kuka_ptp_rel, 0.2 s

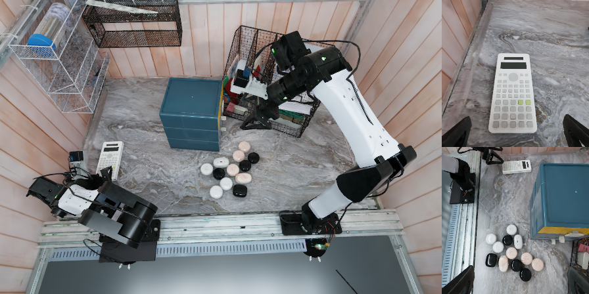R joints 27 87 106 -82 -35 -48, 238 -80 334, 7 69 -72, 99 -11 -1, 97. L joints 67 53 19 -23 51 50, 196 434 91, 84 0 -54, 1 -100 1, 97. Camera -180 -6 844, 52 -1 -86, -3 -100 -1

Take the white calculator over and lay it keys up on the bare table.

R: GRIP(97.0)
L: PTP_REL {A1 -0.18, A2 -0.18, A3 -0.13, A4 0.21, A5 -0.34, A6 -0.31}
L: GRIP(97.0)
